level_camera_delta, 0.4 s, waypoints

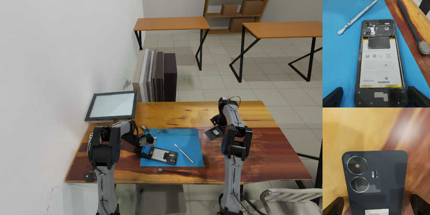R 363 812 570, 13 99 6, 45 -1 -89, 92. L -80 801 422, 75 64 -18, -26 3 -97, 92. Camera 823, -2 72 69, 100 3 0

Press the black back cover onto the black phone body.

R500503498501501500500 L497509492497501501500
